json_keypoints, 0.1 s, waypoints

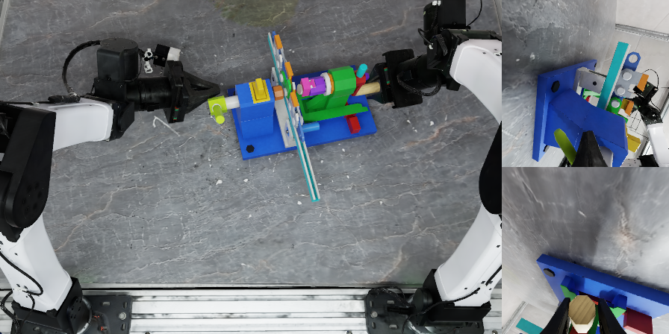R 426 -247 50, 24 41 -88, -92 -20 -34, 28. L 405 68 83, 26 -90 -34, 30 -26 92, 0. Camera 3 6 815, 32 -1 -95, -1 -100 1
{"right": {"points": [397.0, -295.9, 155.7, 447.7, -241.8, 58.4, 404.1, -251.3, 42.0]}, "left": {"points": [373.0, 176.1, 123.8, 407.5, 65.2, 92.1, 401.5, 70.4, 73.7]}}

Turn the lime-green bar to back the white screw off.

{"right": {"points": [396.7, -297.3, 159.7, 453.5, -241.4, 64.8, 396.9, -254.1, 43.5]}, "left": {"points": [367.9, 207.7, 146.0, 402.5, 96.8, 114.4, 396.5, 101.9, 96.1]}}
